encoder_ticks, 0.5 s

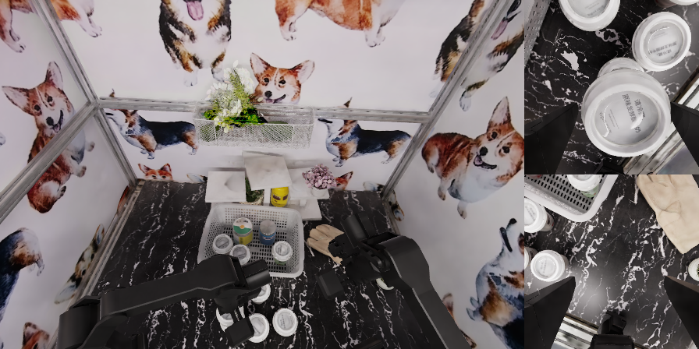R joints 21 63 76 -89 -1 -3, 171 -236 241, 23 10 -97, 41 -91 0, 82. L joints -66 89 75 -76 0 -5, 108 59 149, 1 -1 -100, -88 -47 -1, 82. Camera -91 -11 893, 69 -1 -72, 1 -100 3
2292,2766,2917,1037,2039,2015,82,1295,3058,2906,1184,2045,1996,82

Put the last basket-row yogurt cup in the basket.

2292,2766,2917,1037,2039,2015,82,1296,3062,2995,1097,2045,1997,82
